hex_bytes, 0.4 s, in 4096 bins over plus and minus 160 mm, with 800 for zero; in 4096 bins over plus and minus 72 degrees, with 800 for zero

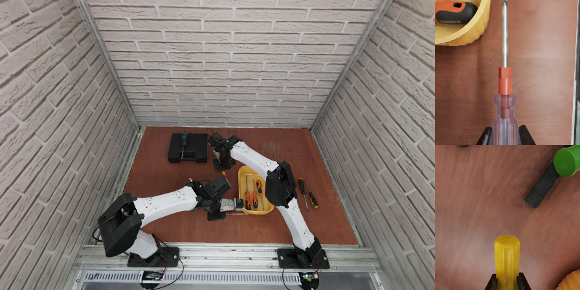R 33 813 507, -8 98 16, 91 1 41, 17. L 32 805 277, 39 92 1, 2 0 -100, 20. Camera 891, 1 77 63, 100 -1 0

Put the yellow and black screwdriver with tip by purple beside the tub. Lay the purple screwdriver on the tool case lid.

7ED7F780E8007FC7FBFFF7F07F57FF7F77FE808FFF
